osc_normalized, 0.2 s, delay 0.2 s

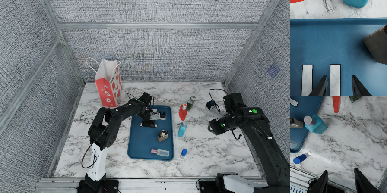R 238 -269 214, 31 14 -94, 42 -91 1, 43. L 347 15 46, -2 -50 -87, -100 5 -1, 41. Camera -119 58 896, 63 1 -78, 1 -100 -1

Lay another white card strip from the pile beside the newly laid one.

[0.000, 0.000, 0.000, 0.000, 0.000, 0.000, 0.08, -0.074, 0.146, 0.019, 0.068, -0.003, 0.019, 0.11]
